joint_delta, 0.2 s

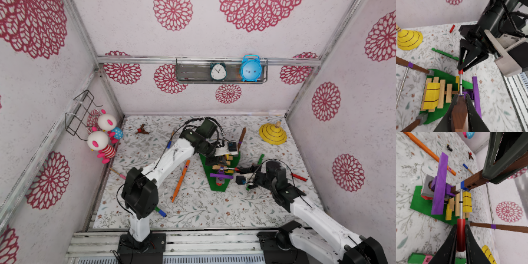R joints 22 58 27 -1 -21 -66, 271 -132 151, 61 62 -49, 69 -11 72, 14. L joints -39 108 99 -54 37 49, 286 -54 211, -9 -69 -72, -99 14 -2, 15. Camera -93 83 909, 62 -3 -79, -2 -100 2

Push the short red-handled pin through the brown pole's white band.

R532516507525538528498 L500500500500500500485
